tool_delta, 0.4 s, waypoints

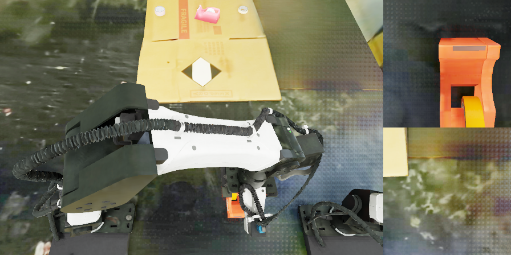R 430 276 307, 1 88 48, 100 -1 0, 94. L 135 534 100, 1 99 -14, -100 1 -1, 72. Camera 596, 1 89 46, 100 -2 0

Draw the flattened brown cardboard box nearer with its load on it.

R527480559499501500492 L432562434501512454495
